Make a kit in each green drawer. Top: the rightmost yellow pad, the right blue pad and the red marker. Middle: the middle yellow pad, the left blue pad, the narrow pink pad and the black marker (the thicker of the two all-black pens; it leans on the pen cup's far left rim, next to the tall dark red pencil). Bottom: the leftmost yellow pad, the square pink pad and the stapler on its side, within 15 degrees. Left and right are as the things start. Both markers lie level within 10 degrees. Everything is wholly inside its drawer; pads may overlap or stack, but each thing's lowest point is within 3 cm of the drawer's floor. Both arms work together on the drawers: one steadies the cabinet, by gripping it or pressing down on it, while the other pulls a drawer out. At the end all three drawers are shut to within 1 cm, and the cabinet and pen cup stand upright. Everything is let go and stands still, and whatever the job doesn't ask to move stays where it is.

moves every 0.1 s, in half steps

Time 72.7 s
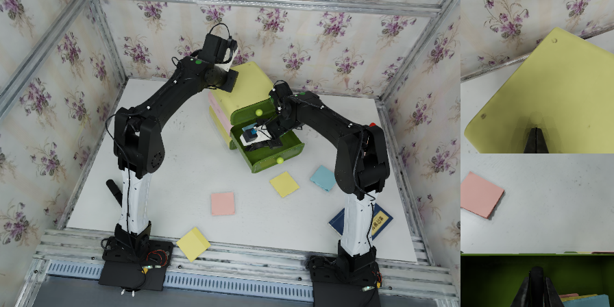C556 R519690381436576491456474586012 L502661431533568566589501455000

R501556493494502489500 L496528490489502503500
R506540491496502490500 L496528490489502503500
R508526491497502492515 L496528490489502503500
R508522491497500492515 L496528490489502503500
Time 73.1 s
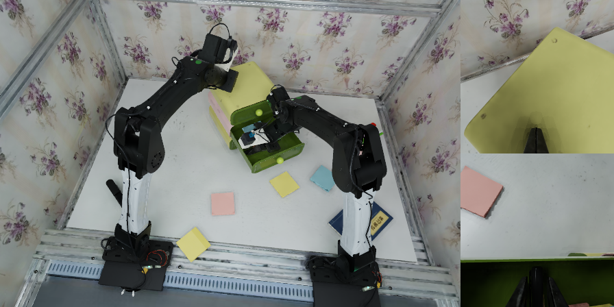C556 R518694381437577490457476587017 L502661431533568566589501455000

R508518491497500492509 L496528490489502503500
R507516493497500492500 L497528489489502503500
R507514493498500493500 L497528489489502503500
R506512494498500493500 L496528490490502504500
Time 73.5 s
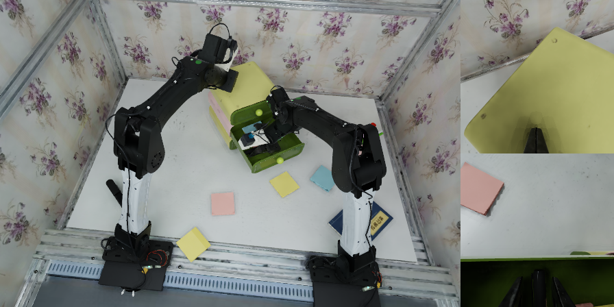C556 R518695381438578490456477587026 L502661431533568566589501455000

R503508494 L496528490489502503500
R503502497 L496528490489502503500
R501500499 L496528490489502503500
L497528489490502504500
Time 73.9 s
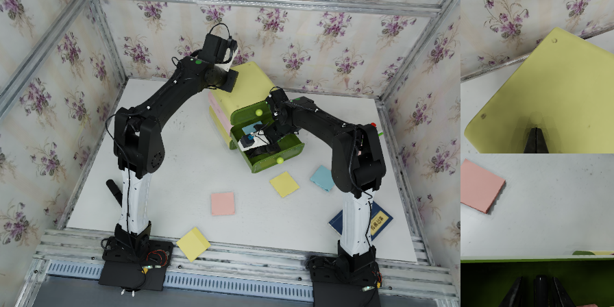C556 R518696380439579490456477587026 L502661431533568566589501455000

L497528489489502503500
L496528490489502503500
L496528490489502503500
L496528490489502503500
L496528490489502503500
L496528490489502503500
L497528489489502503500
L496528490489502503500
L496528490489502503500
R520464480486496503500 L496528490489502503500
R536428463472492506500 L496528490489502503500
R539382529483508523500 L497528489489502503500
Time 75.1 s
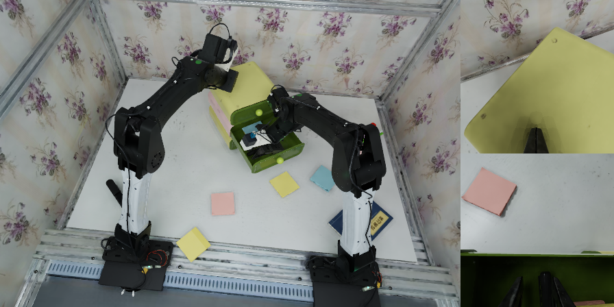C556 R521692378441579484455484588026 L502661431533568566589501455000

R534352603499528538500 L497528489489502503500
R542382569499556541505 L496528490489502503500
R545422502492574540505 L496528490490502504500
R549446438485588538507 L496528490490502504500
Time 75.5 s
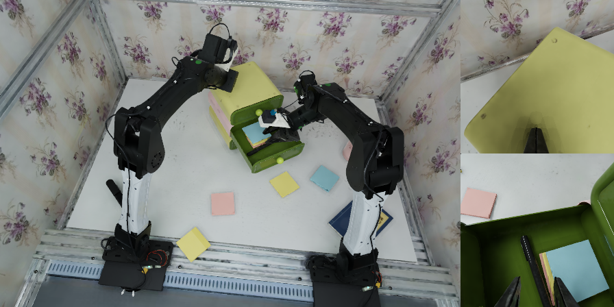C556 R533682382430571497485489598032 L502661431533568566589501454000

R537420447502596538500 L496528490489502503500
R541404478518606539506 L496528490489502503500
R549424487516610535500 L496528490490502504500
R557444502517616537506 L496528490490502504500
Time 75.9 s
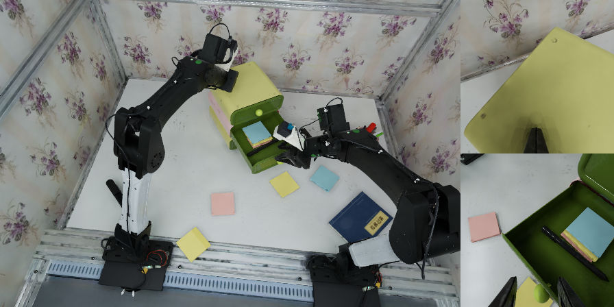C556 R541677366430564531535492593039 L502661431533568566589500454000

R560450513520620536505 L496526490490502504500
R547464518523612539500 L496528490490502504500
R536472518526606542500 L496526490490502504500
R519498515522584535500 L496526490490502504500
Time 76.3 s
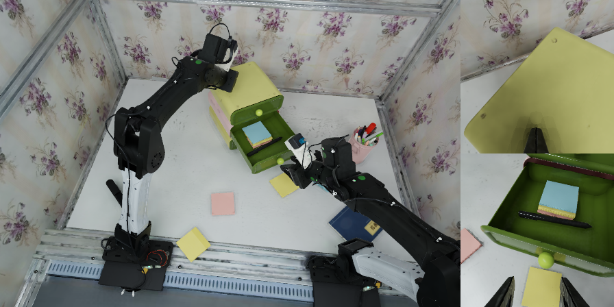C556 R547681361447559560572495569043 L502661431533568566589500454000

R506516514516566527500 L496526490490502504500
R505490527517546522500 L496526490490502504500
R505464535523532519500 L496528490490502504500
R505442538526520519500 L496528490490502504500
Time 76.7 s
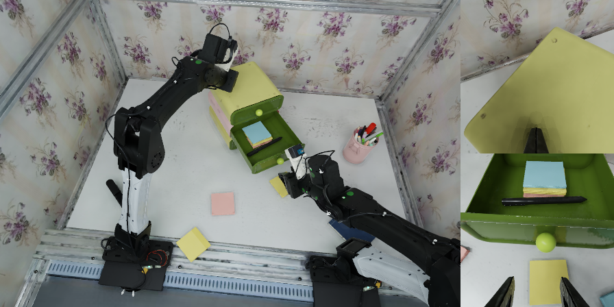C556 R548690358461559571587499549043 L502661431533568566589500454000

R499444533524512515500 L496528490490502504500
R496450524521506512500 L496526490490502504500
R495454523521504512500 L496528490490502504500
R495456520520504511500 L496528490490502504500
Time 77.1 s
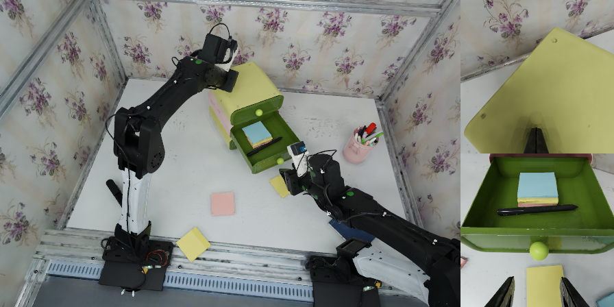C556 R548688360462556574589499546043 L502661431533568566589500454000

R493462516516502510500 L496526490490502504500
R495472511511500505500 L496526490490502504500
R496484507507500504500 L496526490490502504500
R497490503 L496526490490502504500
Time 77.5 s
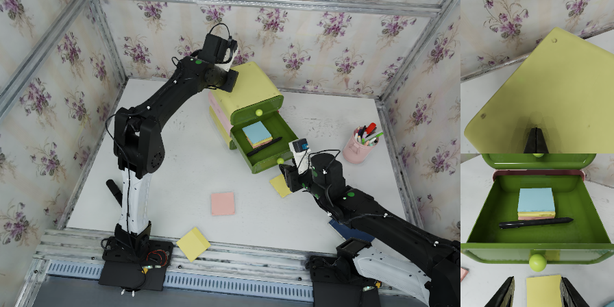C556 R547684362461549578589500545043 L502661431533568566589501454000

R499496501 L496526490490502504500
L496528490490502504500
L496528490490502504500
L496526490490502504500
R489516517501498501500 L496528490490502504500
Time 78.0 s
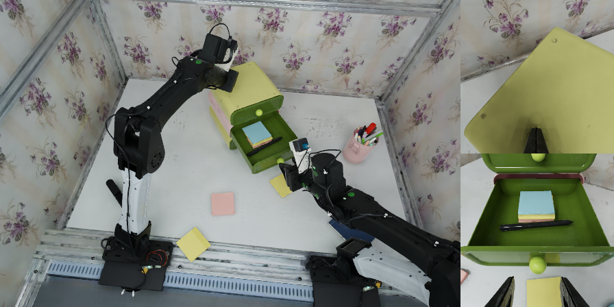C556 R547683362460548578589500545043 L502661431533568566589501454000

R478530537504498501500 L496526490490502504500
R470530551506498503500 L496526490489502503500
R465514556509498506500 L496528490490502504500
R459488574514498508500 L496528490490502504500
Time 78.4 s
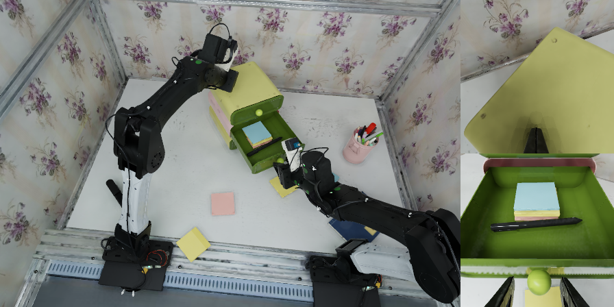C556 R544691368461550577589500545043 L502661431533568566589501454000

R449474593519498510500 L496526490490502504500
R439468614520498511500 L496528490490502504500
R435468621523496511500 L496528490490502504500
R435474621521496510500 L496526490489502503500
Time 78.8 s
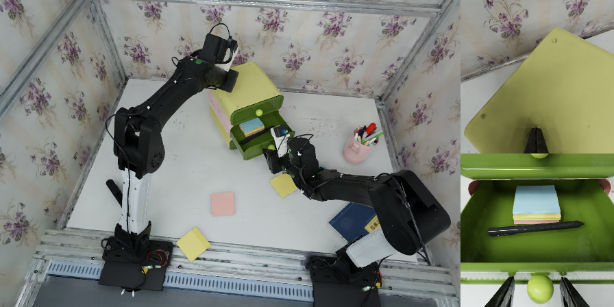C556 R536692384461546580590500544043 L502661431533568566589501454000

R437480620519496510500 L496528490489500503500
R446484601514496505500 L496526490490502504500
R455486584510496504500 L496526490490502504500
R463484567509496503500 L496526490489502503500
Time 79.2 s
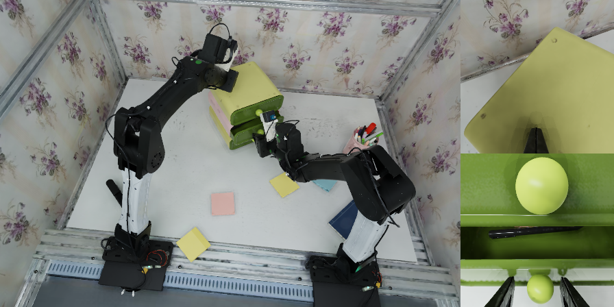C556 R528692399460541582590500544043 L502661431533568566589501454000

R466484561509496503500 L496526490489502503500
R475484543506496503500 L496526490490502504500
R483490526 L496526490490500504500
R490492513 L496526490489502503500
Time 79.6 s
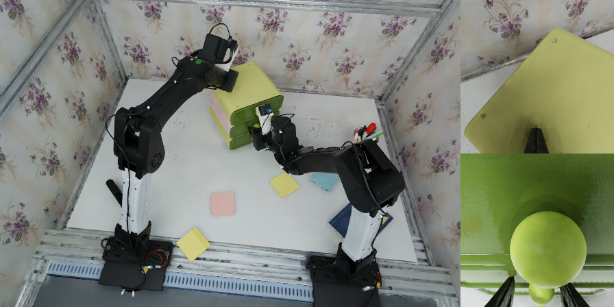C556 R526691404459539582590500545043 L502661431533568566589501454000

R492496511 L496526490489502503500
R493496510 L496526490490502504500
R492496511 L496526490490500504500
R510498476 L496526490489500503500
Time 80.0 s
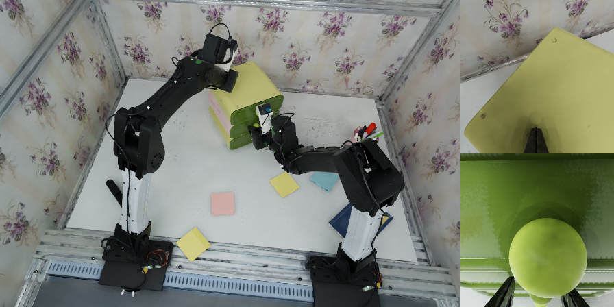C556 R525691405459539582589500545043 L502661431533568566589501454000

R527500440 L496528490489502503500
R538458420509498503500 L496528490489502503500
R540408419518500507500 L496526490489502503500
R526366447527500512500 L496526490490502504500
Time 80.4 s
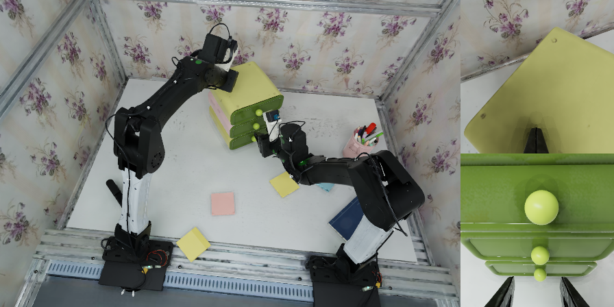C556 R530683395457534584589500546043 L502661431533568566589501454000

R519372463527500512500 L496526490489502503500
R514436474514500505500 L496528490489502503500
R508492480 L496526490489502503500
R505522486494500494500 L496526490489502503500
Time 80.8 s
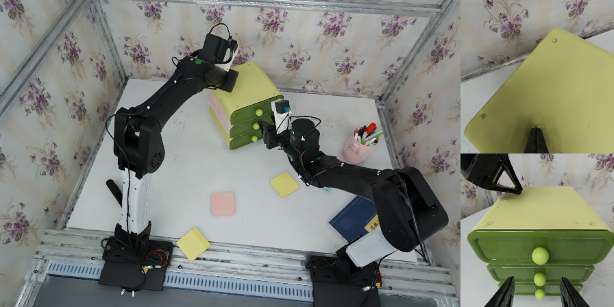C556 R531668393455521587589500546043 L502661431533568566589501454000

R507524487493500496500 L496526490489502503500
R507524487493500496500 L496526490489502503500
R507522487493500496500 L496526490490502504500
R504520487496500496500 L497526492489502503500
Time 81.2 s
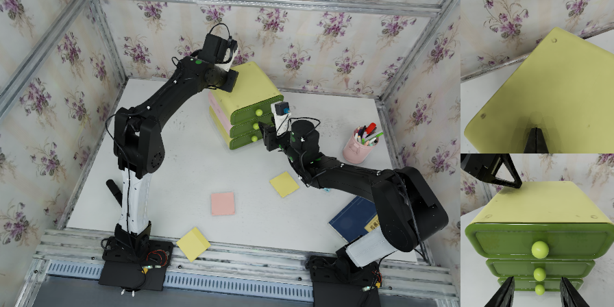C556 R532671392456524586589500546043 L502661431533568566589501454000

R503510491 L496526490489502503500
R503498494 L496526490489502503500
R503492500 L496526490489502503500
R503492500 L496526490489502503500
